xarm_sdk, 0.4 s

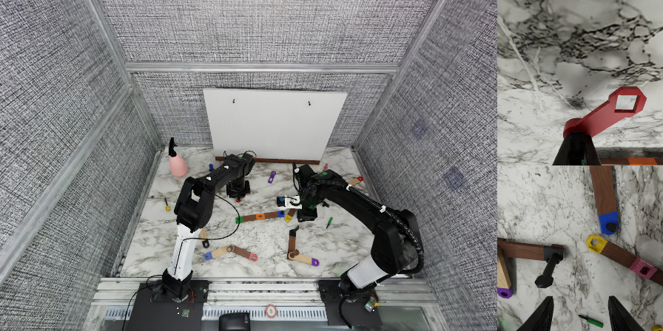R 257 -152 113, 2 13 -99, 100 -9 1, 52. L 371 105 48, -2 2 -100, 11 -99 -2, 12. Camera -124 59 886, 64 0 -77, 0 -100 0
right.set_servo_cartesian([257.3, -152.2, 112.9, 179.7, -7.7, 84.9])
right.set_gripper_position(476)
left.set_servo_cartesian([370.6, 104.7, 47.8, -178.8, 0.9, 6.1])
left.set_gripper_position(111)

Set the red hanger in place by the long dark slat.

right.set_servo_cartesian([257.3, -152.2, 113.1, 179.8, -7.7, 84.9])
right.set_gripper_position(475)
left.set_servo_cartesian([381.7, 121.8, 53.1, -180.0, -0.2, 27.3])
left.set_gripper_position(0)
